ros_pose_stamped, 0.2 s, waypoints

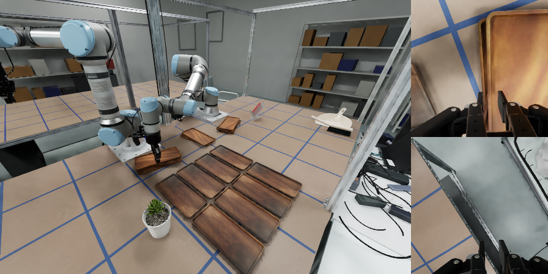R -286 -798 349, 0 -1 -100, -86 51 -1, 22. L 293 -375 60, 0 -1 -100, -95 31 0, 22. Camera 958 -691 592, -61 62 -50, 72 70 0
right_pose: {position: {x: -0.2864, y: -0.7981, z: 0.3493}, orientation: {x: 0.497, y: -0.868, z: 0.007, w: 0.002}}
right_gripper: {position: 0.0219}
left_pose: {position: {x: 0.2929, y: -0.3745, z: 0.0599}, orientation: {x: 0.587, y: -0.809, z: 0.002, w: 0.002}}
left_gripper: {position: 0.0220}

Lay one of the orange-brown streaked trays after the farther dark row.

right_pose: {position: {x: -0.2857, y: -0.7985, z: 0.3494}, orientation: {x: 0.499, y: -0.867, z: 0.009, w: 0.003}}
right_gripper: {position: 0.0223}
left_pose: {position: {x: 0.2919, y: -0.3733, z: 0.0466}, orientation: {x: 0.586, y: -0.810, z: 0.001, w: 0.002}}
left_gripper: {position: 0.0222}
